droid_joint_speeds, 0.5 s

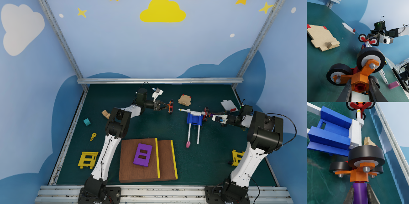R joints -22 119 63 -3 -64 -106, 437 -329 58, 56 73 -39, 69 -16 71, 20. L joints -20 156 113 24 74 -24, 507 -44 62, -7 -99 -9, -73 -1 68, 24. Camera -126 36 892, 63 1 -78, 0 -100 -1

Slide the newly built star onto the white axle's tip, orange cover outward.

[0.00, 0.00, 0.00, 0.00, 0.00, 0.00, 1.00, -0.06, 0.06, 0.04, 0.16, -0.02, -0.07, 1.00]
